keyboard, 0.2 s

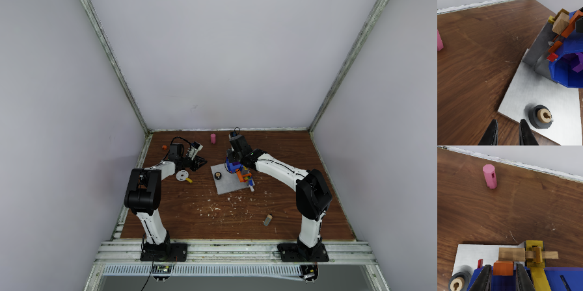R 65 743 571, -19 68 71, 96 0 26, 27. L -98 808 560, 77 49 40, 58 -29 -76, 24. Camera 910, -1 77 64, 100 2 0

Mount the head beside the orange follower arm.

R> a1 r15 w1 x1 L> a14 r11 w13 q2 j4 z15
